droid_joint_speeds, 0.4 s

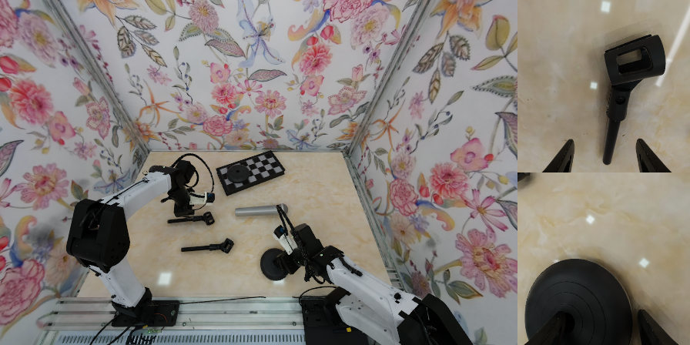R joints 31 60 19 -20 -16 -3, 171 -149 25, 25 47 -85, 65 -73 -21, 61. L joints -14 107 80 -60 1 67, 343 222 70, 4 -1 -100, -99 -17 -4, 58. Camera -56 -59 796, 64 0 -77, 0 -100 0

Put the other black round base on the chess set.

[0.00, 0.00, 0.00, 0.00, 0.00, 0.00, 0.35, 0.00, 0.00, -0.01, 0.01, 0.00, 0.00, 0.38]
